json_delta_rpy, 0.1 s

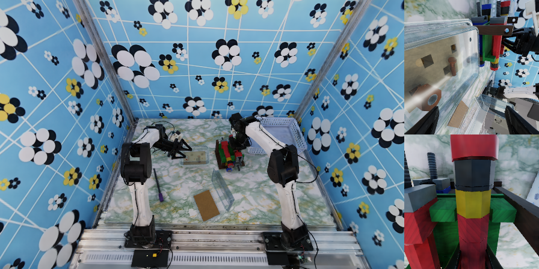R 433 -119 90, 8 4 -100, 17 -99 -3, 26. L 390 158 118, -6 -87 -48, -1 -48 88, 75. Camera -124 65 896, 64 1 -77, 1 -100 0

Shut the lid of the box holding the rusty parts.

{"right": {"grip": 0.00}, "left": {"position": {"x": -0.6, "y": -0.3, "z": -1.5}, "rotation": {"roll": 0.1, "pitch": -0.1, "yaw": -0.2}, "grip": 0.80}}
